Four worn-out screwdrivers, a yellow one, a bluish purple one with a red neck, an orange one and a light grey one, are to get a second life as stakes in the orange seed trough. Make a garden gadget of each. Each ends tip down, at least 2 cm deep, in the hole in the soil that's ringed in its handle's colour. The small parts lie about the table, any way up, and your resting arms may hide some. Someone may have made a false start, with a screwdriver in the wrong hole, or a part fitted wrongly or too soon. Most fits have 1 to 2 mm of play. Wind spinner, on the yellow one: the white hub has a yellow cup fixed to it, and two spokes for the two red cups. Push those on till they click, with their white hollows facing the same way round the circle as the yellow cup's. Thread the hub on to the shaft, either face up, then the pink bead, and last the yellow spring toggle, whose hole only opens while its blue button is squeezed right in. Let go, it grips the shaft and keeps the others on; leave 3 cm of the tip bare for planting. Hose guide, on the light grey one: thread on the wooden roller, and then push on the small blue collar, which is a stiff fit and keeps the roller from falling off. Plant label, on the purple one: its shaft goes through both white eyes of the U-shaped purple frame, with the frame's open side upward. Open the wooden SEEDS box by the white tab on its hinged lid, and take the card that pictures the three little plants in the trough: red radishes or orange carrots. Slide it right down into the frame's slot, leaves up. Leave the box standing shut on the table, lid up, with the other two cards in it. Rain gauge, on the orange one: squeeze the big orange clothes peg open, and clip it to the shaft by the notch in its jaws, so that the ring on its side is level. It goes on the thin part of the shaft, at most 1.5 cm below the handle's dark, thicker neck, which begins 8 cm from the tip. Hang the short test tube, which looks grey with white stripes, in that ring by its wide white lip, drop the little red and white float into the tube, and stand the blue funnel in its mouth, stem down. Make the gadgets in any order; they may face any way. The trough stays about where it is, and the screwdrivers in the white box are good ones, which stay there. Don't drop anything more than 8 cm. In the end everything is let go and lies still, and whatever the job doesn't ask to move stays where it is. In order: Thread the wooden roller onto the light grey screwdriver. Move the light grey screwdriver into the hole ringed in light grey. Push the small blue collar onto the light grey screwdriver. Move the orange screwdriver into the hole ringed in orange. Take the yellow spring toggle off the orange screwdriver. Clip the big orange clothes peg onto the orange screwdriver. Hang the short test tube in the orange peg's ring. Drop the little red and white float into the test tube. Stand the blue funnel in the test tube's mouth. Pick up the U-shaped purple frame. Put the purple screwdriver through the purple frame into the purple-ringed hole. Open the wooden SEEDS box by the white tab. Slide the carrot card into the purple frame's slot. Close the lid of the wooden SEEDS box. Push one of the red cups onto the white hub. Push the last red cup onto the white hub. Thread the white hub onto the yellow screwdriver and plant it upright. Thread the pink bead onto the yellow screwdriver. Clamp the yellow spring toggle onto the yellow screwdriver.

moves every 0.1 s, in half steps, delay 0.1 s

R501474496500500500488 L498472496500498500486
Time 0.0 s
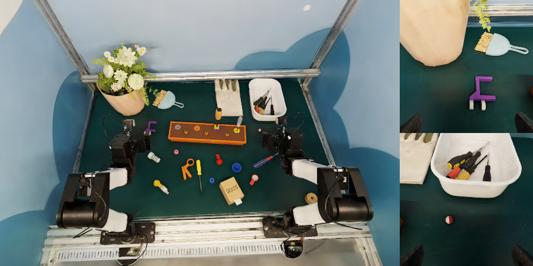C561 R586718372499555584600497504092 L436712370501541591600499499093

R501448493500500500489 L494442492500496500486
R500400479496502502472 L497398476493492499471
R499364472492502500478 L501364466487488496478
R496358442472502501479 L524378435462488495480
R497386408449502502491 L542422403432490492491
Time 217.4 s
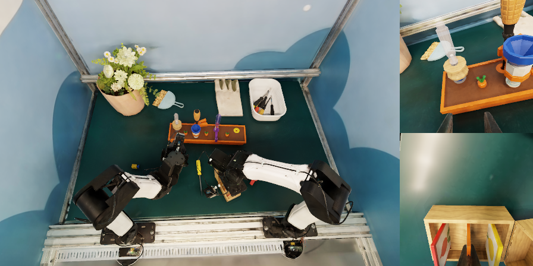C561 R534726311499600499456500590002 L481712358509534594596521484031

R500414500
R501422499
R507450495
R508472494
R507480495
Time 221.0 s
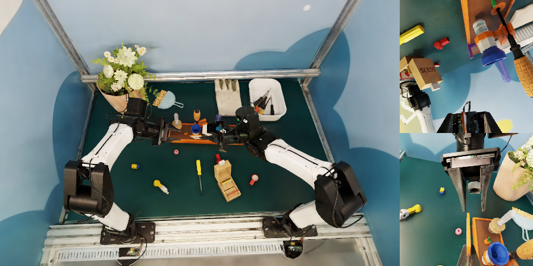C561 R503685348407532517508472596002 L484693355584553514510461592031

R477546522517494529499 L508504483487502494500
R481552521515494525499 L508504483487502494500
R485538516515496522499 L506504484488502495500
R488526513517496520499 L505506486490502496500
R492504506514496518499 L504506490493502499500
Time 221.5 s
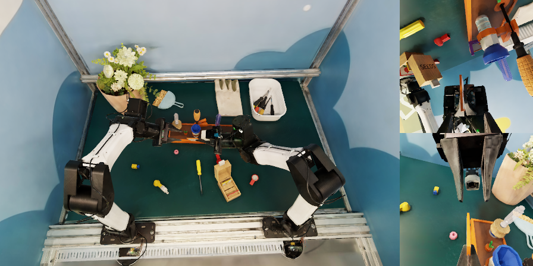C561 R500697351404524517509469595002 L484693354585551512509463593031

R496496502511496515499 L501504493
R500494497506498511499
R501500496503498508499
R501508496
R503510494
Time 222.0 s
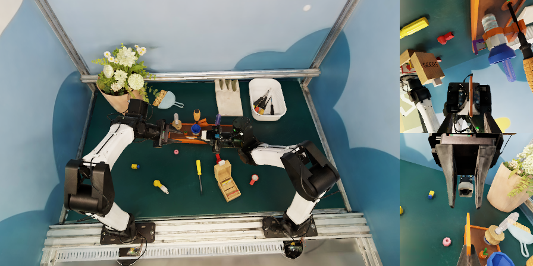C561 R499695352403518518510464593002 L485693353586551510509466594031

R501508496
R501504499
hold
R499496501
hold
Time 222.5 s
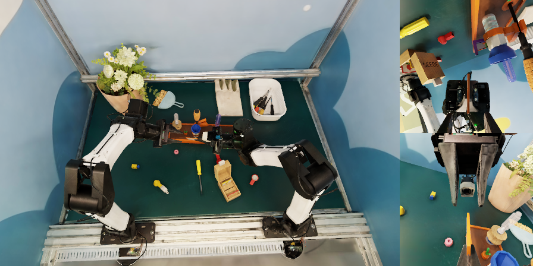C561 R499696352403516517510465593002 L485693353586551510509466594031

hold
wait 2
L507504504501498501500
L517510505500498506500
L521512503502498504500
L523514505
